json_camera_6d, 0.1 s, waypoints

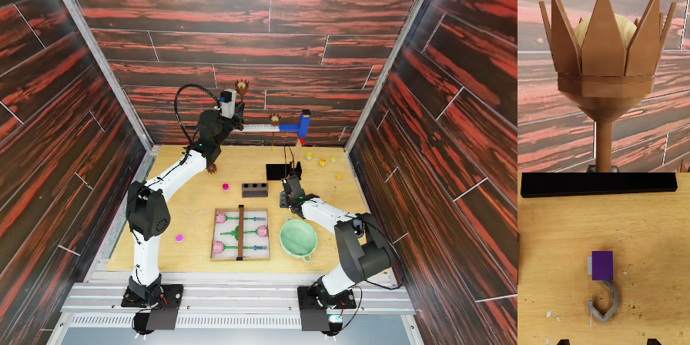R 136 113 915, 0 1 100, 100 2 0, 43. L -65 -254 772, 47 -78 40, 88 39 -28, 7. Camera 859, 2 -63 -78
{"right": {"position": [0.136, 0.113, 0.915], "rotation": [0.023, -1.000, 0.006, 1.000, 0.023, -0.001], "gripper": 0.043}, "left": {"position": [-0.065, -0.254, 0.772], "rotation": [-0.066, -0.487, -0.871, 0.878, 0.386, -0.283], "gripper": 0.007}}

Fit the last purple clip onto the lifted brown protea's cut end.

{"right": {"position": [0.136, 0.110, 0.943], "rotation": [0.023, -1.000, 0.015, 1.000, 0.023, 0.009], "gripper": 0.045}, "left": {"position": [-0.069, -0.264, 0.744], "rotation": [-0.096, -0.441, -0.892, 0.874, 0.392, -0.288], "gripper": 0.000}}
